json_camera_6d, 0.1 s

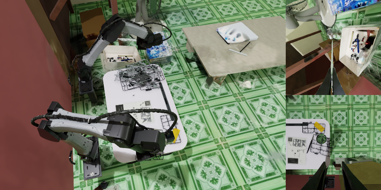R 34 214 727, 39 42 82, 23 82 -52, 39. L -36 -389 1334, -39 -34 86, -6 93 35, 4. Camera 1223, 0 -53 -85
{"right": {"position": [0.034, 0.214, 0.727], "rotation": [0.893, -0.389, -0.226, 0.225, 0.822, -0.523], "gripper": 0.039}, "left": {"position": [-0.036, -0.389, 1.334], "rotation": [0.921, -0.085, 0.380, -0.058, 0.935, 0.350], "gripper": 0.004}}

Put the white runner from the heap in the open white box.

{"right": {"position": [0.034, 0.214, 0.727], "rotation": [0.893, -0.389, -0.225, 0.225, 0.821, -0.525], "gripper": 0.040}, "left": {"position": [-0.044, -0.378, 1.377], "rotation": [0.866, -0.152, 0.476, -0.002, 0.952, 0.307], "gripper": 0.000}}
